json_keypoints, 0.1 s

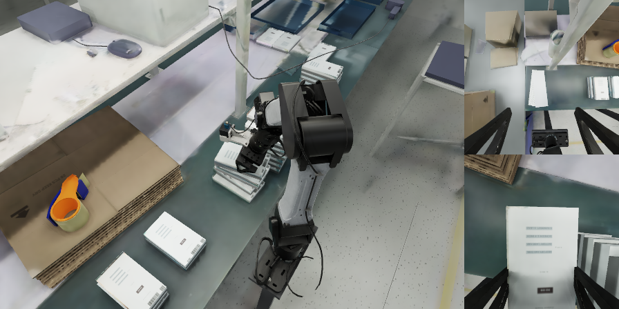R 238 -499 118, 38 4 -92, 21 -98 4, 85. L 275 357 422, 50 -2 -87, -2 -100 1, 94. Camera -44 -4 834, 35 -53 -77, -82 -57 1
{"right": {"points": [192.5, -503.7, 229.0, 226.8, -447.8, 115.7, 249.2, -549.8, 120.4]}, "left": {"points": [215.6, 358.9, 526.5, 274.3, 299.7, 423.0, 276.3, 414.2, 422.0]}}

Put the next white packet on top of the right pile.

{"right": {"points": [194.3, -495.6, 228.5, 229.1, -442.9, 115.2, 250.2, -538.8, 119.7]}, "left": {"points": [215.5, 358.8, 526.6, 274.2, 299.6, 423.0, 276.3, 414.2, 422.1]}}
